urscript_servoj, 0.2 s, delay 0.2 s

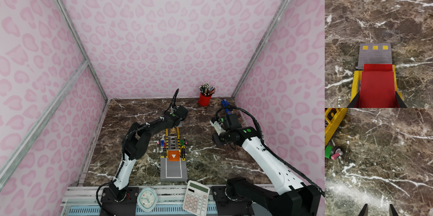R joints 12 64 55 -57 -3 -8, 250 -241 163, 40 14 -91, 34 -94 1, 28. L joints -43 125 99 -37 -22 -36, 427 -10 83, 57 -1 -82, -2 -100 0, 40. Camera -122 59 876, 65 1 -76, -1 -100 -2
servoj([0.2028, 1.1104, 0.9678, -0.9910, -0.0477, -0.1350]) # right
rq_move(176) # right
servoj([-0.7512, 2.1745, 1.7321, -0.6453, -0.3901, -0.6310]) # left
rq_move(144) # left

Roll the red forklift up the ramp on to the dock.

rq_move(178) # right
servoj([-0.8107, 2.0423, 1.5770, -0.6807, -0.3953, -0.7018]) # left
rq_move(180) # left
